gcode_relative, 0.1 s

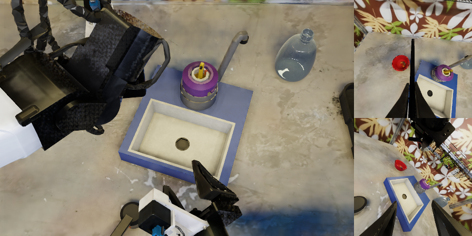R 177 -12 173, 92 34 -19, 38 -67 64, 65. L 352 100 242, 77 4 -64, 8 -100 3, 10. Camera 4 0 696, 48 0 -88, 0 -100 0

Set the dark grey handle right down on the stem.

T1 G91 G1 X-2.1 Y4.9 Z-4.3 A1.4 B2.5 C-2.7 S66.5
T2 G91 G1 X0.4 Y0.2 Z0.1 A0.0 B0.0 C0.0 S0.0
